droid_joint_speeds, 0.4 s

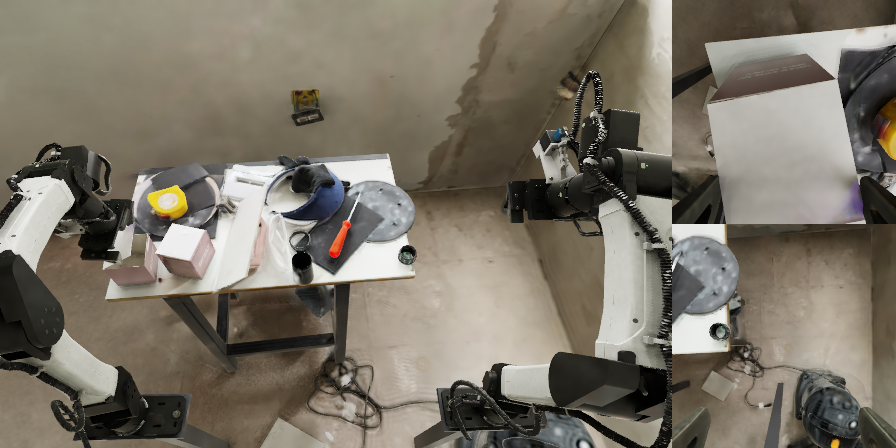R joints -12 78 99 -83 -7 -11, 282 -400 309, 48 1 -88, 1 -100 -1, 94. L joints 10 96 82 -68 0 -78, 328 417 138, 13 2 -99, 99 -4 13, 89. Camera -129 -31 863, 56 -2 -83, -2 -100 1

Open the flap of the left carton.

[0.00, 0.00, 0.00, 0.00, 0.00, 0.00, 0.00, 0.00, 0.00, 0.01, 0.00, 0.00, 0.00, 0.10]
